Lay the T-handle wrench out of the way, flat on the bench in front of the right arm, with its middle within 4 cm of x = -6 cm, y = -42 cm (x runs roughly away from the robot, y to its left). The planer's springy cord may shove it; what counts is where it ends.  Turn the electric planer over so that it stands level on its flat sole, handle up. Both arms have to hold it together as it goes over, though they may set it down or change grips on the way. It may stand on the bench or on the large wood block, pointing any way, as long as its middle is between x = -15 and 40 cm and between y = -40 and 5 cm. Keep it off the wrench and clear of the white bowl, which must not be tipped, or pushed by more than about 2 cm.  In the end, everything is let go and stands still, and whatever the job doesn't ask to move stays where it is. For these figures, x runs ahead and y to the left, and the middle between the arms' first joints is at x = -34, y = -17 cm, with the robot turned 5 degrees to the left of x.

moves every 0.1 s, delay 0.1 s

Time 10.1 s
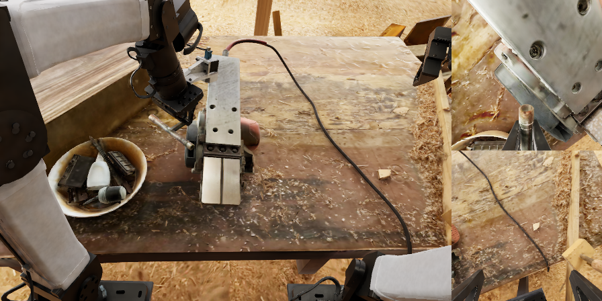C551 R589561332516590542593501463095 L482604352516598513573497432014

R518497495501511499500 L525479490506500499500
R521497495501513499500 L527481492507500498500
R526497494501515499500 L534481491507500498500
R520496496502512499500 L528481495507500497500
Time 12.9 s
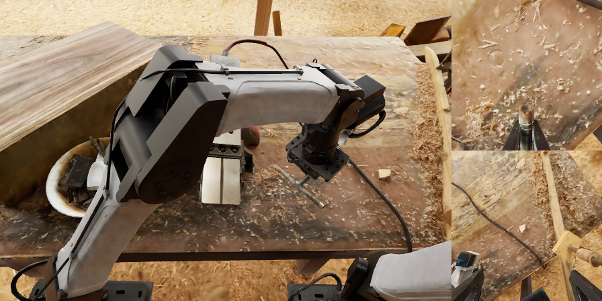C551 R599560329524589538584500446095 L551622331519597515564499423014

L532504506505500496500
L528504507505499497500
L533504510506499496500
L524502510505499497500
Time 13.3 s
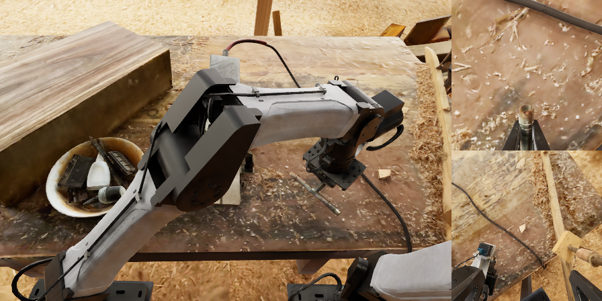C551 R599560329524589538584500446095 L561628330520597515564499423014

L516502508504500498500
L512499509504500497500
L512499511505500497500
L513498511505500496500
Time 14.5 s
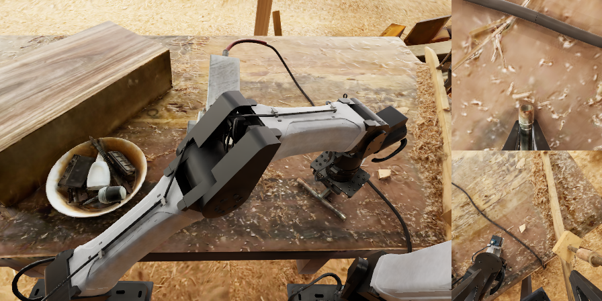C551 R599560329524589538584500446095 L566636331519597516564500423014

L509499509504500497500
L508499508504500497500
L508499508504500497500
L507499508504500497500
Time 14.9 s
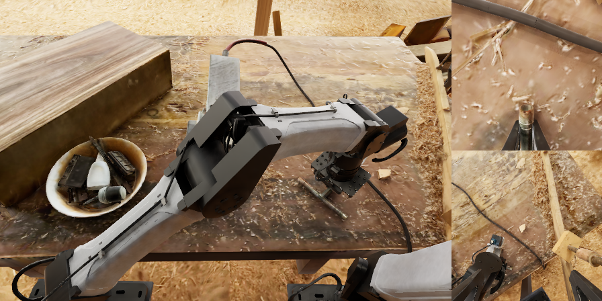C551 R599560329524589538584500446095 L567636332520596517564500423014

L505499506503500498500
L503499504
hold
hold
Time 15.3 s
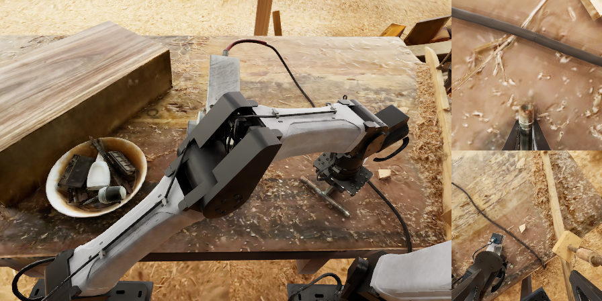C551 R599560329524589538584500446095 L569636333523595519564500423014

hold
hold
L499500500500500501521
L499500500500500501521
L498500499500500501514
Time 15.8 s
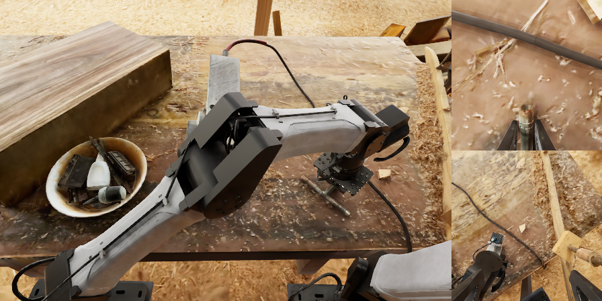C551 R599560329524589538584500446095 L569636334523595520564501423027

L497500498
L497500498
L497500498
L493484496
L489469493
L478454499501497500540
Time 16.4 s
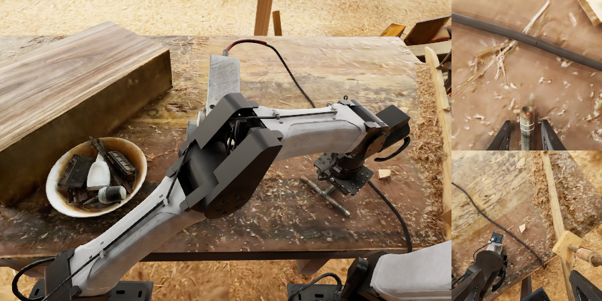C551 R599560329524589538584500446095 L569636334523595521564501424034

L469439505503494499540
L461428517507489496540
L455427529510484495522
L448434535511481496512
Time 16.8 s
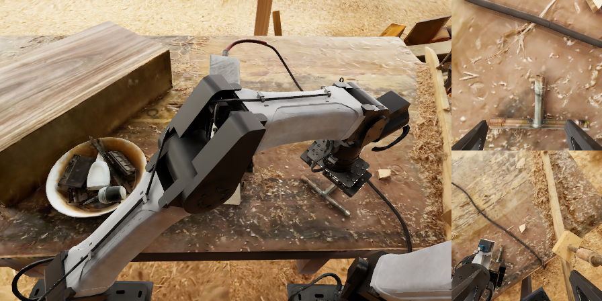C551 R599560329524589538584500446095 L560625334519595523567504426087

L447441536511480497500
L446446533511480497500
L446447531511480497500
R479512497509493498500 L444449531511479497500
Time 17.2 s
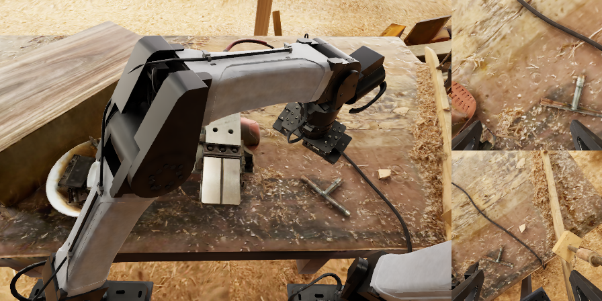C551 R599560329524589538584500446095 L545610345515592535579510440093

R458523494517487496500 L444449533513478497500
R440527492525482495500 L441456533514476497500
R435514501534479492500 L439462532514474497500
R438509508536480493500 L440473531515473497500
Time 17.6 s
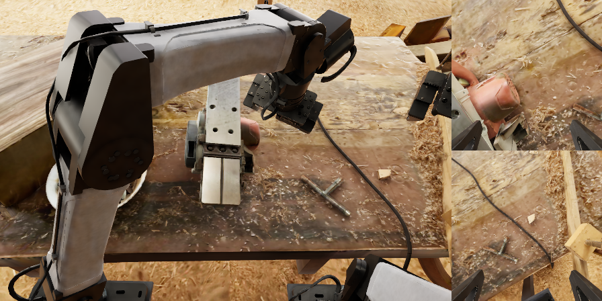C551 R585573322521585548590503456095 L528600356507588547590515459093

R440512509534482495500 L443480533518472496500
R441512507531486497500 L451486530518473495500
R443512503528491499500 L458487528518475495500
R447510498526497501500 L470483524516480494500
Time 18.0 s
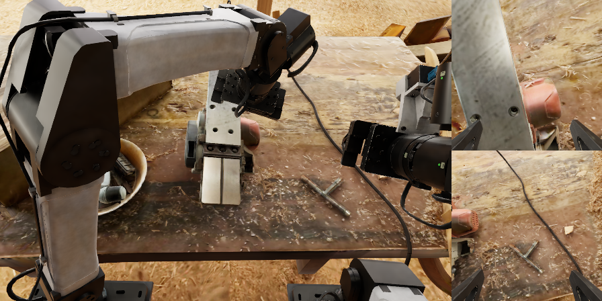C551 R560584320506567574599506487095 L511600364492583556597520484093

R452508496524503503500 L477480519515484494500
R459508494523510506500 L486478513512490494500
R462508494522514508500 L492477508510493494500
R460511493520515509500 L495478506508495495500
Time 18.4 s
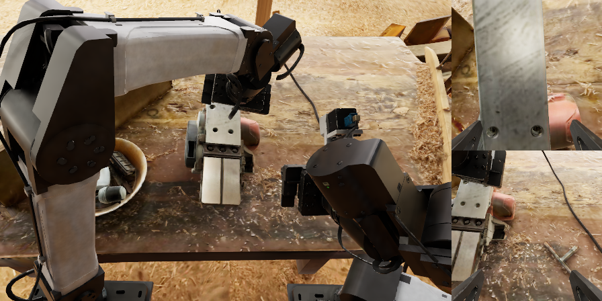C551 R537593315491556582600502509095 L505601369485578561598520498093

R456512491519513511500 L495479504507496495500
R451512489518510514500 L495480504506497496500
R445511487516506516500 L495480503506497496500
R439510486515503518500 L495482503505497496500
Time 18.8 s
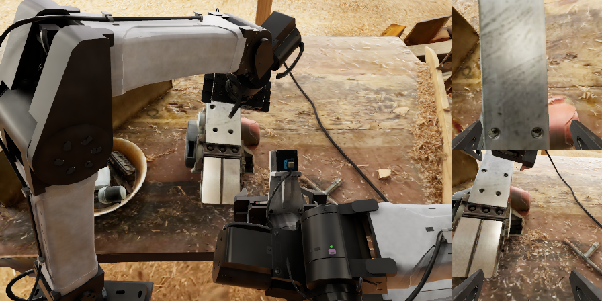C551 R521603310498547588600495505095 L505600369485577563598519500093

R432507484514501520500 L496489502504498498500
R450498489511500519500 L498498501
R471491495508500515500 L500504500
R489485500506501512500 L501504500
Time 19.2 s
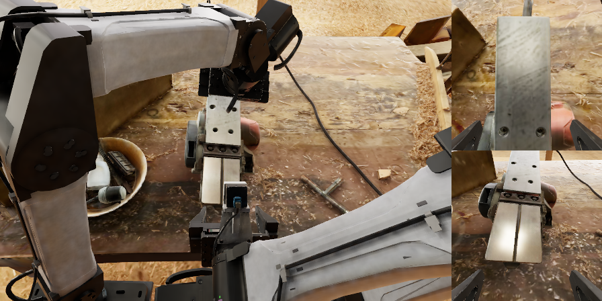C551 R504611306495539592600503504095 L504595370486574566599516503093

R494485501506500508500 L501503500
R495486501505500506500 L501503500
R495486501505500504500 L501503500
R496489500504500503500 L501503500
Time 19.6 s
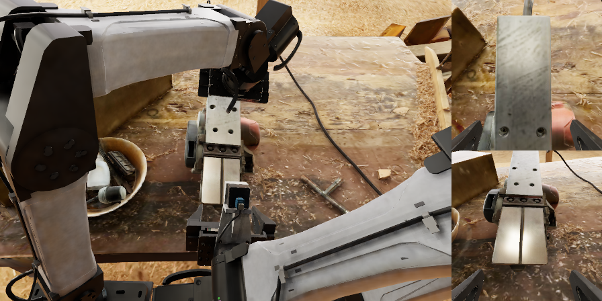C551 R503610306494536593600509503095 L504595370486574566599516503093

R497492499503499501500 L501503500
R500496499 L501503500
R502499500 L501503500
R502500500 L501503500
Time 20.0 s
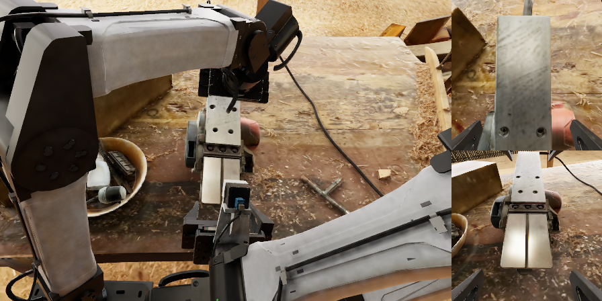C551 R502607306492533594599512504095 L504595370486574566599516503093

L501503500
R501502500 L501503500
L501503500
L501502500
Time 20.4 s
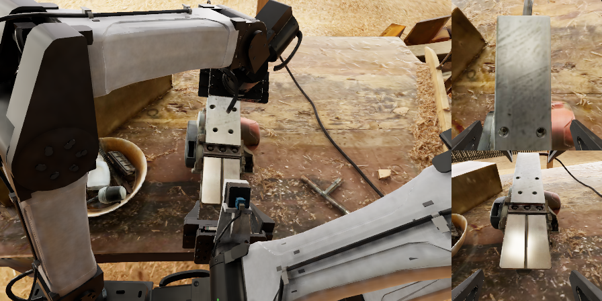C551 R502607306492533594599511504095 L504595370486574566599516503093

hold
hold
hold
hold
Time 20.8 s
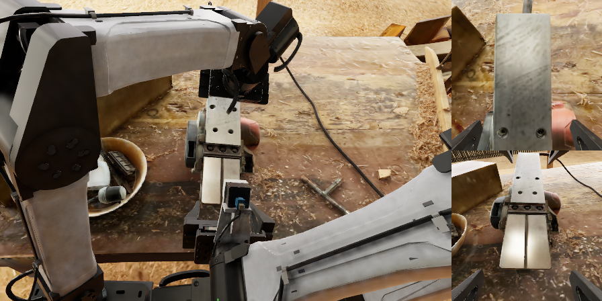C551 R502607306492533594599511504095 L504596370486574565599516503093

R498510508 L498508506
R496519516 L496516513
R496518514 L496516512
R493517516 L494517514499499500500
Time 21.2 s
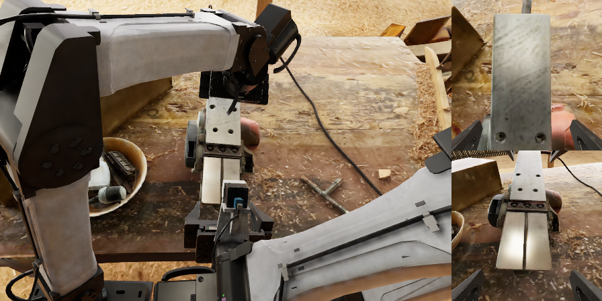C551 R503610308493533594599509505095 L504598372486574566599516504093

R488515514499500503500 L496514513
R490517514 L498512512
R492516515 L498512511
R492513513 L498511509
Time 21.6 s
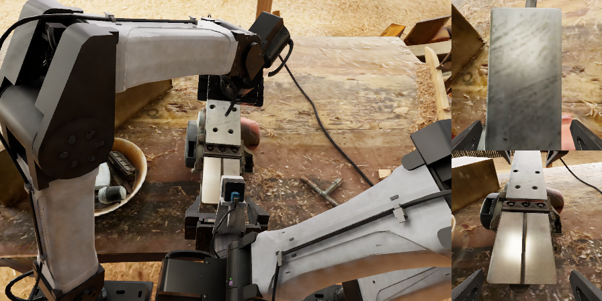C551 R502613312494532595600509504095 L502602376484574566598517505093

R493510512498499502500 L499510507
R494508509498499502500 L499508505
R494509508498499502500 L499508505
R495509508 L499509505
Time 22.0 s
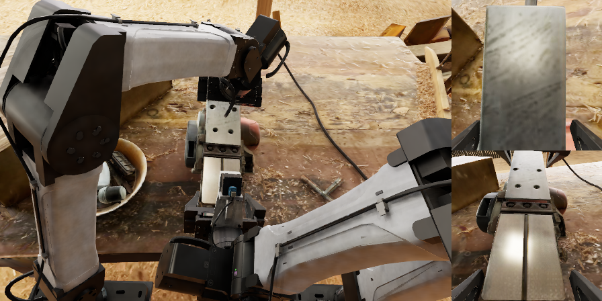C551 R501615316493531595599510504095 L502604378484574566598516505093

R496510509 L498510506
R497510510 L498511506
R497509507497499501500 L498509504
R496508505497499501500 L499506503
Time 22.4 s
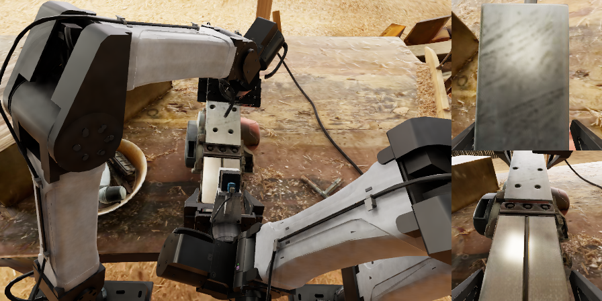C551 R501616318494531595599509503095 L502606379484574566598516505093

R496506502498499501500 L499504501
R497506502 L499503501
R498506502 L499504501
R498506502498499502500 L499504501
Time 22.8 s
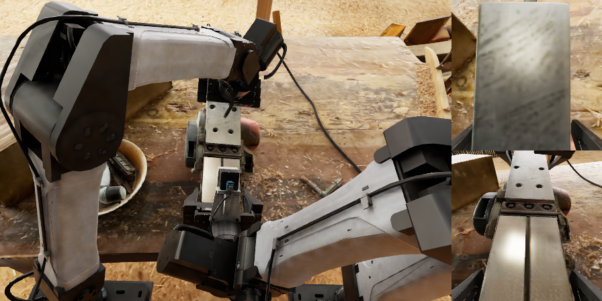C551 R500616319493532595599509504095 L502607380485574566599516505093

R499506501 L499503500
R499504500 L500503500
R499502500 L500502499
hold
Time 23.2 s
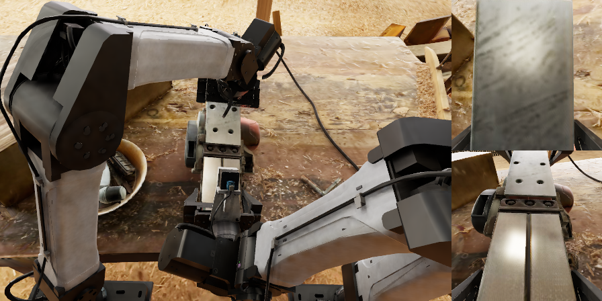C551 R500618319492533594599511505095 L502607380485574565599516504093

hold
hold
hold
R501500500500501499460 L500499501500500500460
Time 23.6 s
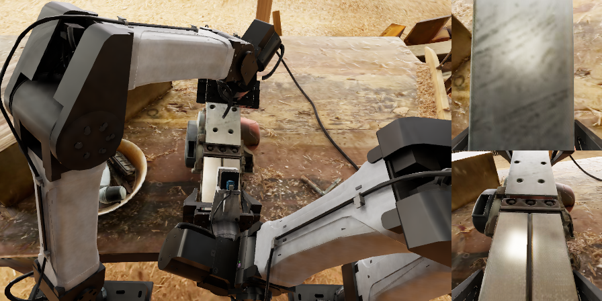C551 R500618319492533594599511505095 L502608380485575565599516504093

R501500500500501500460 L500499501500500500460
R500500500500500500460 L504498501501500498460
R500499500500500500460 L504499500500501498460
R500500500500500500460 L504499500500501498460
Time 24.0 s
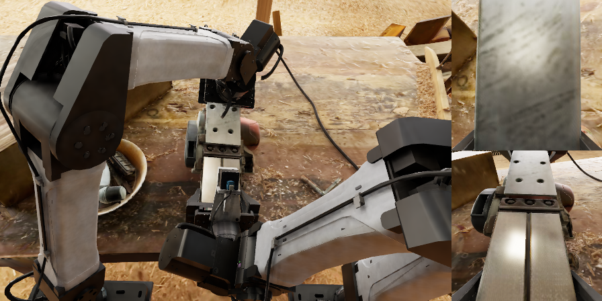C551 R500618319492533594599511505086 L500608380484574565598517504078

L504499500
L504499501
L503498501
L503499501
L503499501
L503499501
L503499501
L503499501
L503499501
L503498501
L503499501
L503499501
L503499501
R500494500 L503493501
R500488500 L503487501
R500482500 L503481501
R499476500 L503475501
R500471500 L502470501
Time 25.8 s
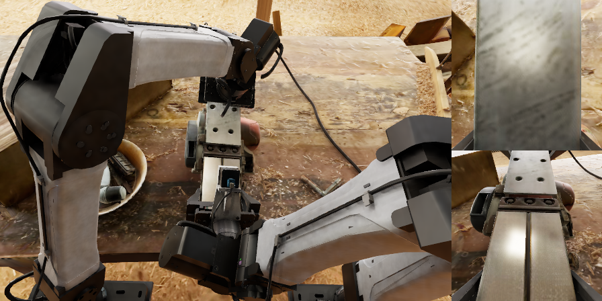C551 R500618319492536593599511505086 L501608380484576563599517504078

R500466502504502500490 L500464502504499500490
R499467502506502501490 L499464503505500500490
R497467504508503501490 L499464505507500501490
R497467505510503502490 L499464506508500501490
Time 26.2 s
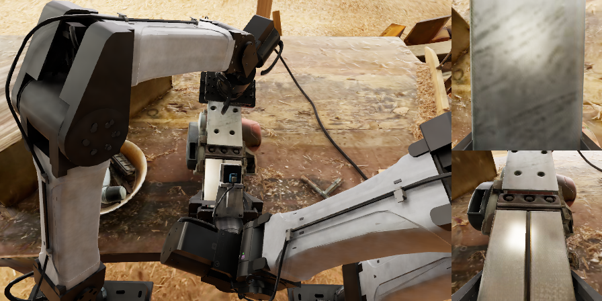C551 R501618318491543590599510505086 L501608378486580559599515504078

R496466506511503502490 L499463507509501502490
R496466506511503502490 L499463507509500502490
R496466506511503502490 L499463507509500502490
R496468506511503502490 L499464507509500502490
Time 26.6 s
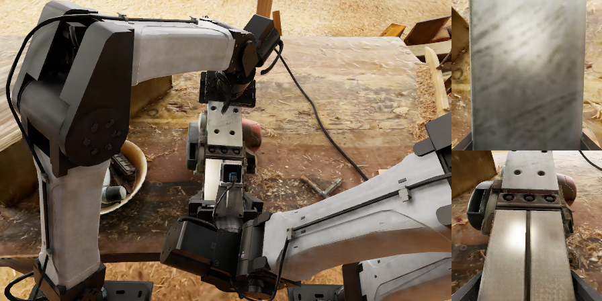C551 R501617318491544589599509505086 L501608378486580558599515504078

R496469507512503502490 L498465507510500502490
R496472507512503502490 L498466507510501502490
R497474507512503502490 L499469507510501501490
R498476507512503501490 L499471507510501501490
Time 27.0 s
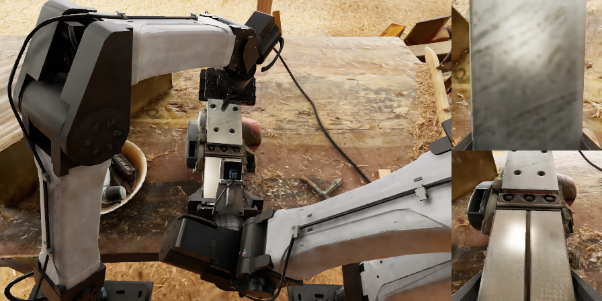C551 R501616318491544589599511505086 L501607378485580558599516504078

R499477506511503501490 L500472507509501500490
R500479506511503500490 L501476506508501499490
R503485505509503499490 L503482505507500498490
R504492504506503498490 L505490504504500497490
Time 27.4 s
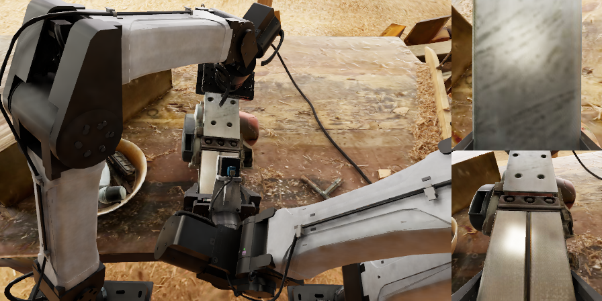C551 R499611319490538592599513506086 L499601379483577562598518504078

R505497502503503498490 L506498503502500498490
R505500501502502499490 L506503503
R505501501 L504504502
R504502501 L504504502
